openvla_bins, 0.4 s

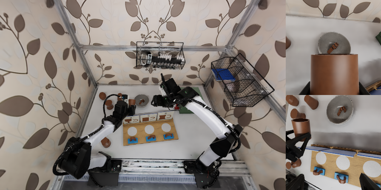R 96 55 751, -42 24 88, 91 10 41, 79. L -85 83 873, 34 -30 89, 93 1 -36, 56. Camera 898, -1 -63 -77

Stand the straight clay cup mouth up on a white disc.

88 126 127 110 115 127 215 132 131 115 149 141 141 136
